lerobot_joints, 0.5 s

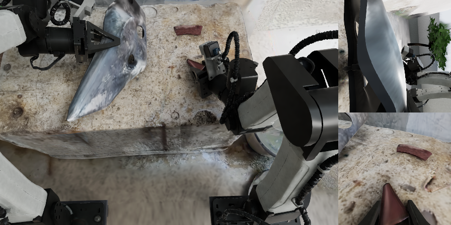R joints 7 114 26 61 -19 -9, 395 -124 12, 79 43 -43, 47 -88 -1, 37. L joints 4 112 74 -39 73 -3, 387 93 143, 13 -95 -28, -16 -30 94, 18. Camera 40 -20 617, 34 -2 -94, -3 -100 1
{"right_j1.pos": 7.2, "right_j2.pos": 113.7, "right_j3.pos": 26.3, "right_j4.pos": 60.7, "right_j5.pos": -19.3, "right_j6.pos": -8.6, "right_grip.pos": 40, "left_j1.pos": 4.0, "left_j2.pos": 111.6, "left_j3.pos": 74.4, "left_j4.pos": -39.2, "left_j5.pos": 73.3, "left_j6.pos": -2.8, "left_grip.pos": 19}

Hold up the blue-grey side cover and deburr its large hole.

{"right_j1.pos": 7.0, "right_j2.pos": 112.1, "right_j3.pos": 26.2, "right_j4.pos": 59.3, "right_j5.pos": -19.4, "right_j6.pos": -8.7, "right_grip.pos": 67, "left_j1.pos": 4.7, "left_j2.pos": 112.8, "left_j3.pos": 75.8, "left_j4.pos": -42.3, "left_j5.pos": 73.0, "left_j6.pos": -0.1, "left_grip.pos": 33}
